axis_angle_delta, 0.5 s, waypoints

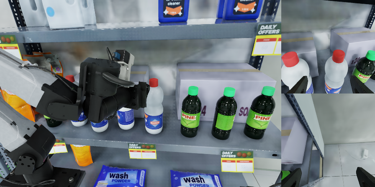R 270 -590 302, 82 0 -58, -3 -100 -4, 92. L 194 71 215, 94 -31 -13, -31 -95 4, 72. Camera -250 -13 410, 89 15 -43, 14 -99 -4

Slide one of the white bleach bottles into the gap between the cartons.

left position: 0.5 -3.1 -0.4; rotation: 0.37 -0.93 -0.02 5.4; gripper: 7.1
